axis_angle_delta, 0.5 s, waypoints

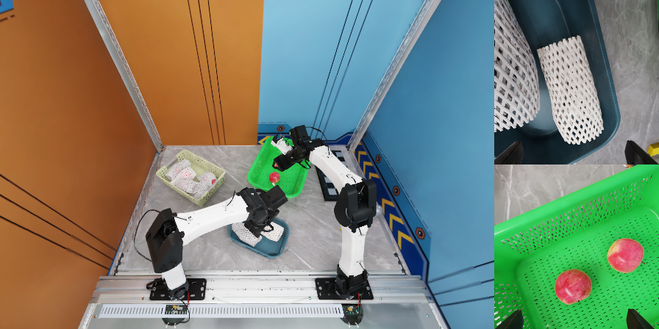R 487 -104 164, 42 39 -82, 67 -75 -1, 78. L 204 -14 133, 22 -19 -95, 68 -67 30, 80. Camera -135 50 879, 65 0 -76, 0 -100 0

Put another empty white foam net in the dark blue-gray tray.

right position: -0.1 -0.4 0.2; rotation: 0.29 -0.75 0.59 0.9; gripper: 7.8
left position: 0.1 -1.0 1.2; rotation: -0.89 -0.46 0.00 3.3; gripper: 8.0
